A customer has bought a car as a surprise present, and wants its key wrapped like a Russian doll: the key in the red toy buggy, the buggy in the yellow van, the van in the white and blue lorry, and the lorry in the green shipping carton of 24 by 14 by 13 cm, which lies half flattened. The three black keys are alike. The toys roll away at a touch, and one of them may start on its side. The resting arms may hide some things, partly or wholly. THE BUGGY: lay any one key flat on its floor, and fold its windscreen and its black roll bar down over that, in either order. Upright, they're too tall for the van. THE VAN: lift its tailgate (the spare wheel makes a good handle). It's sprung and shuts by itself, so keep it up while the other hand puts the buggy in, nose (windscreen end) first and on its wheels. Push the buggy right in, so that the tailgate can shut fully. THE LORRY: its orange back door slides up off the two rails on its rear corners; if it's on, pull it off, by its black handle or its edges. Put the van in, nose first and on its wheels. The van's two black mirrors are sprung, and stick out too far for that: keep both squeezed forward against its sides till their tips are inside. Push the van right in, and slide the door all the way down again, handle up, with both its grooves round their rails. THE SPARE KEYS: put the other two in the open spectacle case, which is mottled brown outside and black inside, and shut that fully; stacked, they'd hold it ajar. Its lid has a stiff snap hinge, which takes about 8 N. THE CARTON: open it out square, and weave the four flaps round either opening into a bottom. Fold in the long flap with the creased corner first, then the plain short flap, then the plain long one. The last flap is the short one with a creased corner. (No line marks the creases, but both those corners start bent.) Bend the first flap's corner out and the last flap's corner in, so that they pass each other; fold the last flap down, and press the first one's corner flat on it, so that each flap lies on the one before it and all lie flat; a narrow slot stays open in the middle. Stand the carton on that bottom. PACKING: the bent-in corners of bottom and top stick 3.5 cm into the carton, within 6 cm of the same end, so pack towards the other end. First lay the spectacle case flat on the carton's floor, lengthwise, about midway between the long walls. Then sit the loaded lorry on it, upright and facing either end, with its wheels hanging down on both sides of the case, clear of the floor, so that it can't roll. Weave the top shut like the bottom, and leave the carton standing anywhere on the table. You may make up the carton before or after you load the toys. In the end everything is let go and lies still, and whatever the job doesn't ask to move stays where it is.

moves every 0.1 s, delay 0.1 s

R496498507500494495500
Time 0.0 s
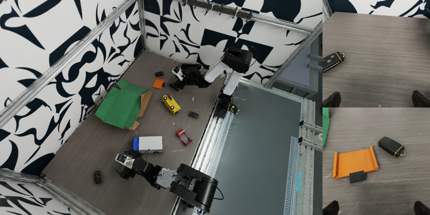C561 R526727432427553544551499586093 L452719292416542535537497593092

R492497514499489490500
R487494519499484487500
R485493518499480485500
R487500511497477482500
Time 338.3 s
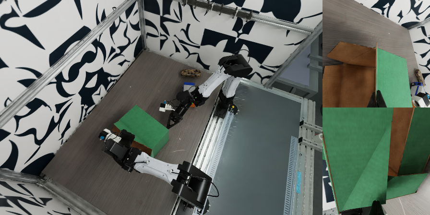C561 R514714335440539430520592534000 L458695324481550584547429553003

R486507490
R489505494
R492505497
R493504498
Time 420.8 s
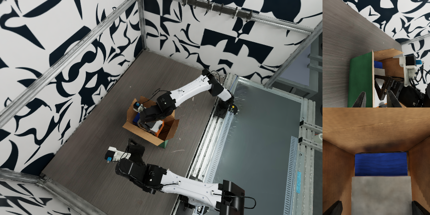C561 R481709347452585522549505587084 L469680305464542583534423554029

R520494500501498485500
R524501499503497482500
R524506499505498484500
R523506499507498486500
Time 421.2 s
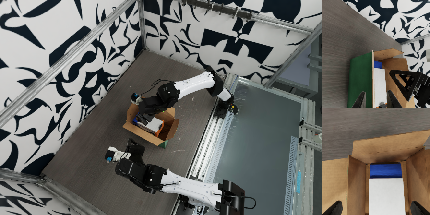C561 R480692346447583520549511587084 L469680305464542583534423554029

R522505502509499489500
R518500500511499494500
R516503499511499495500
R514504499511499496500
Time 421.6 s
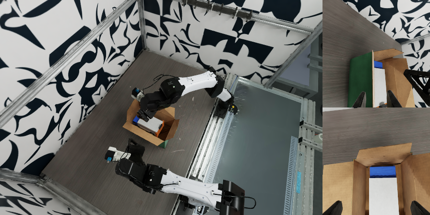C561 R482683347445580524549508587084 L469680305464542583534423554029

R512501500509499497500
R511498501508499498500
R511500501506499497500
R511504500504498496500
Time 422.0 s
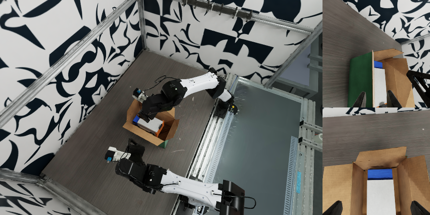C561 R482680347442576530550504587084 L469680305464542583534423554029

R510510499503498494500
R510515498503497492500
R509518496503497491500
R509518496503497491500
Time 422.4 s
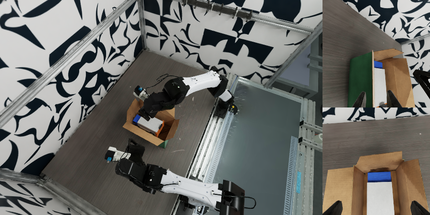C561 R483677348440573531550505586084 L469680305464542583534423554029

R509518496503497491500
R509518496503497491500
R509518496503497491500
R509518496503497491500
R509518496503497491500
R508517496502498492500
R506516497501498493500
R503515497501499494500
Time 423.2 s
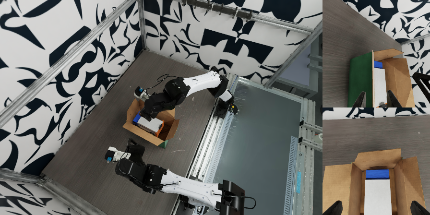C561 R484678348441574531549502587084 L469680305464542583534423554029

R502515498500499495500
R501515497500499495500
R501515497500499495500
R501515497500499495500
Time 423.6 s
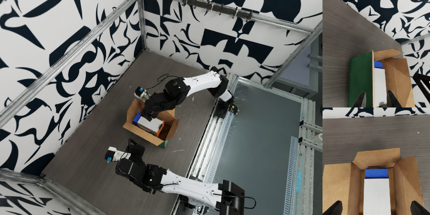C561 R485678348442575532549501587084 L469680305464542583534423554029

R501515497500499495500
R500515497500499496500
R500515497500499496500
R500514497500499496500
R500514497500499496500
R500514497500499496500
R500514497500499496500
R511514507499499495500 L514499504495499500500
